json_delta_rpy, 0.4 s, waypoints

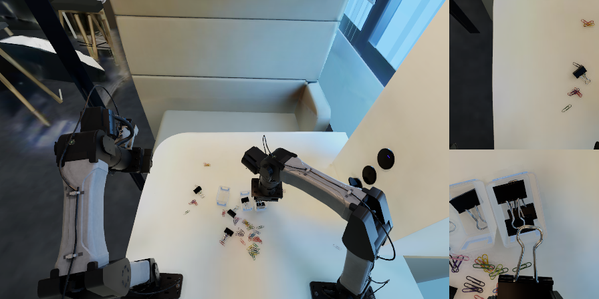R 276 -58 130, 8 -3 -100, -4 -100 2, 33. L 276 357 316, 47 0 -88, 2 -100 1, 92. Camera -87 72 846, 63 2 -78, 5 -100 1

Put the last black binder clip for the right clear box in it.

{"right": {"position": {"x": 14.9, "y": -2.0, "z": -11.0}, "rotation": {"roll": 1.5, "pitch": 3.1, "yaw": 13.0}, "grip": 0.31}, "left": {"rotation": {"roll": 0.0, "pitch": -0.1, "yaw": 0.0}}}
